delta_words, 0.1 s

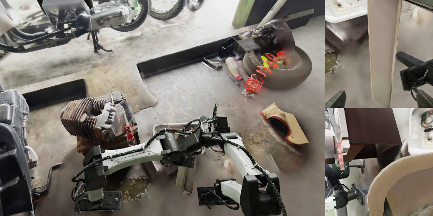R 131 846 392, -78 57 25, 59 80 3, 6. L 85 816 274, 24 96 14, 95 -21 -22, 85. Camera 865, 0 83 56, 100 0 0

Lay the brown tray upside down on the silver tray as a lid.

R left 2 up 9 away 1 tipaway 2 tipleft 1 close 6 L open 2
